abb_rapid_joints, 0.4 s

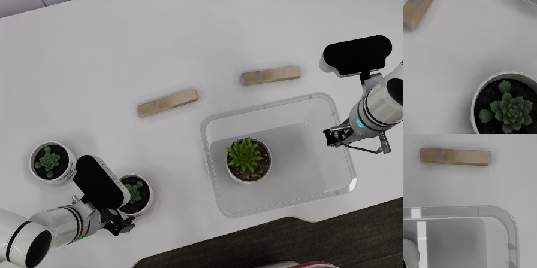R joints 25 95 -105 -93 44 98 34, 282 -261 139, 0 0 -100, -2 -100 0, 12. L joints -20 -100 130 80 -45 -53 27, 271 161 29, 15 -27 -95, -88 -48 0, 57. Camera 152 25 986, 23 -6 -97, -23 -97 0
T_ROB_R: MoveAbsJ [24.5,94.8,-105.0,-92.9,44.2,97.7,34.4], vmax, fine, tool0;
T_ROB_R: g_MoveTo 12.0;
T_ROB_L: MoveAbsJ [-20.3,-99.6,129.6,79.6,-45.4,-52.6,27.4], vmax, fine, tool0;
T_ROB_L: g_MoveTo 57.3;

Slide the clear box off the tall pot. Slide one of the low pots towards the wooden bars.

T_ROB_R: MoveAbsJ [22.2,93.1,-104.2,-93.9,45.0,97.0,32.7], vmax, fine, tool0;
T_ROB_R: g_MoveTo 0.0;
T_ROB_L: MoveAbsJ [-24.5,-103.3,129.2,76.5,-43.9,-53.7,25.0], vmax, fine, tool0;
T_ROB_L: g_MoveTo 55.9;
